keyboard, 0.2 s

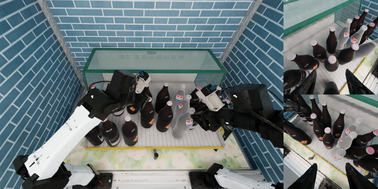R 234 411 255, -39 71 58, 82 -1 57, 59. L 12 423 352, 54 59 60, 75 0 -66, 60. Camera 798, 1 76 65, 100 -1 0

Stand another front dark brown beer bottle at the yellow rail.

L> d5 r1 w6 x1
